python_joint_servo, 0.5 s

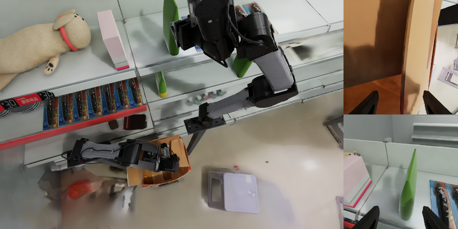R joints 69 54 100 -72 52 21, 179 -198 483, 93 24 -28, 25 -97 0, 61. L joints -114 157 66 26 -18 -110, -116 -99 -229, 12 -48 -87, -4 -87 48, 63. Camera -233 -52 816, 37 -10 -92, -27 -96 0
right.servo_j([1.206, 0.946, 1.752, -1.249, 0.907, 0.364])
right.gripper.move(0.061)
left.servo_j([-1.988, 2.738, 1.149, 0.454, -0.317, -1.925])
left.gripper.move(0.063)

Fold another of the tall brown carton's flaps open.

right.servo_j([1.216, 0.959, 1.760, -1.262, 0.917, 0.373])
right.gripper.move(0.060)
left.servo_j([-1.914, 2.636, 1.447, 0.102, -0.251, -1.847])
left.gripper.move(0.039)
